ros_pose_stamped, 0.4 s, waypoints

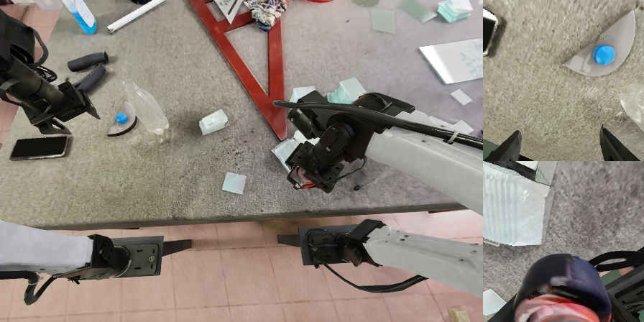R 180 -192 87, -3 -2 -100, -67 -74 3, 72. L 331 373 136, 9 6 -99, 57 -82 0, 69. Camera 45 -8 557, 36 -4 -93, -5 -100 2
right_pose: {position: {x: 0.1797, y: -0.1921, z: 0.0867}, orientation: {x: 0.934, y: -0.358, z: -0.009, w: 0.012}}
right_gripper: {position: 0.0720}
left_pose: {position: {x: 0.3306, y: 0.3730, z: 0.1365}, orientation: {x: -0.953, y: -0.297, z: -0.050, w: 0.014}}
left_gripper: {position: 0.0691}

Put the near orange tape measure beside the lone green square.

right_pose: {position: {x: 0.1671, y: -0.1230, z: 0.0809}, orientation: {x: 0.925, y: -0.381, z: -0.012, w: -0.002}}
right_gripper: {position: 0.0608}
left_pose: {position: {x: 0.2996, y: 0.3803, z: 0.1446}, orientation: {x: -0.983, y: -0.168, z: -0.069, w: 0.031}}
left_gripper: {position: 0.0702}
